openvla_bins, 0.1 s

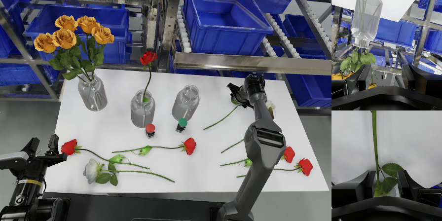R 348 -47 958, 8 23 97, -68 -70 22, 33. L -378 95 619, -11 -75 66, -99 16 2, 48. Camera 845, 13 -47 -88

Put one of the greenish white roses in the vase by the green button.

128 128 128 128 128 128 101 128 128 128 128 128 128 144
